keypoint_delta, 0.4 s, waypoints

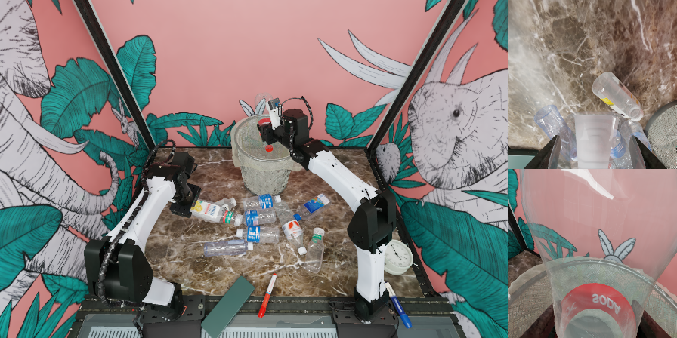R 51 540 662, -45 26 85, 88 -5 48, 61. L -215 708 409, 3 98 19, 26 -19 95, 60. Camera 884, 0 77 64, 100 -1 0

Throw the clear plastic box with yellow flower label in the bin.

R500545511484477495506484508 L537401511540454541517481615
